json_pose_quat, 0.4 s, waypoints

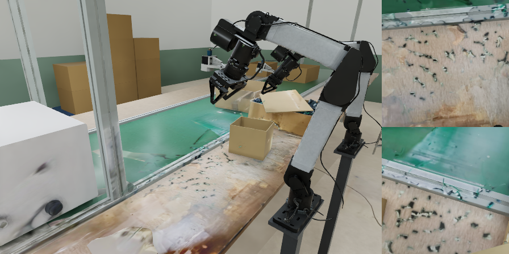R 398 -183 245, 57 20 -80, 35 -94 2, 88. L 275 355 322, 47 -2 -88, -1 -100 2, 62. Camera -184 967 513, 65 -67 -36, -72 -69 0
{"right": {"position": [0.398, -0.183, 0.245], "rotation": [0.048, -0.932, -0.173, -0.314], "gripper": 0.088}, "left": {"position": [0.275, 0.355, 0.322], "rotation": [0.009, 0.969, -0.002, 0.245], "gripper": 0.062}}

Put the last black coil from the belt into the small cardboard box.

{"done": true}
